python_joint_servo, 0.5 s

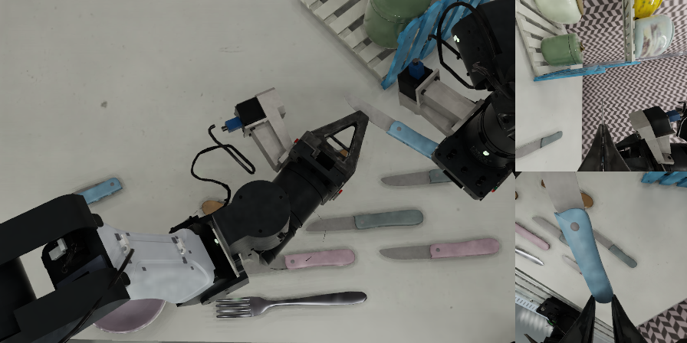R joints 18 82 72 -74 1 -27, 247 -223 153, 10 3 -99, 72 -69 5, 19. L joints -62 113 45 67 -22 -83, 296 -108 158, 77 -63 0, -8 -9 99, 1. Camera -2 -3 853, 32 1 -95, 1 -100 -1
right.servo_j([0.309, 1.426, 1.255, -1.292, 0.012, -0.466])
right.gripper.move(0.019)
left.servo_j([-1.074, 1.964, 0.793, 1.168, -0.388, -1.442])
left.gripper.move(0.001)

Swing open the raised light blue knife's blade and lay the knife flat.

right.servo_j([0.314, 1.427, 1.247, -1.270, 0.020, -0.458])
right.gripper.move(0.000)
left.servo_j([-1.073, 1.994, 0.794, 1.204, -0.401, -1.473])
left.gripper.move(0.000)
